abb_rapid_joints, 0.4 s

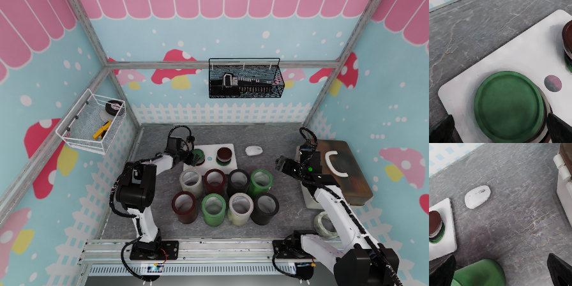R joints 1 61 47 -31 -4 24, 316 -289 171, 70 7 -71, -24 -91 -33, 99. L joints -10 107 63 -1 18 17, 462 174 60, 59 -41 -69, -55 -83 2, 99. Camera -115 47 878, 63 0 -78, -1 -100 0
T_ROB_R: MoveAbsJ [0.7,60.8,46.9,-30.9,-3.9,24.3], vmax, fine, tool0;
T_ROB_R: g_MoveTo 99.1;
T_ROB_L: MoveAbsJ [-9.9,107.3,62.6,-1.5,17.6,16.5], vmax, fine, tool0;
T_ROB_L: g_MoveTo 99.0;

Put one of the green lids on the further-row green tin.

T_ROB_L: MoveAbsJ [-11.0,107.5,65.0,-1.9,20.7,18.5], vmax, fine, tool0;
T_ROB_L: g_MoveTo 99.8;
